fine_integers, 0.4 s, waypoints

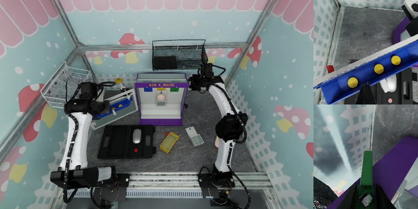R 552 -181 265, 66 36 -66, -70 1 -71, 28. L 310 331 301, 57 5 -82, 10 -100 0, 0. Camera -126 37 881, 62 1 -78, 0 -100 -1
55212,-18148,26494,-17507,15128,-3729,2752,30990,33141,30135,-29661,-1442,-9425,0

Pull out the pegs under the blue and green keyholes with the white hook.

54557,-17930,26742,-17551,15017,-3571,2678,30984,33145,30144,-29658,-1445,-9433,49
